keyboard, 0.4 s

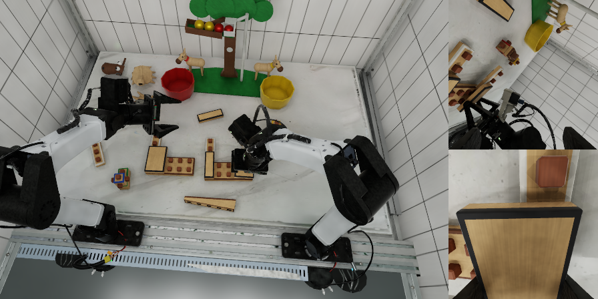R 72 803 369, -15 98 15, 99 16 -1, 63. L -139 662 479, 84 43 33, 15 -77 62, 75. Camera 847, 1 88 48, 100 -1 0

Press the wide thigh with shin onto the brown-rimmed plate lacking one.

R> a1 f2 w3 k6 l6 x41 L> x1
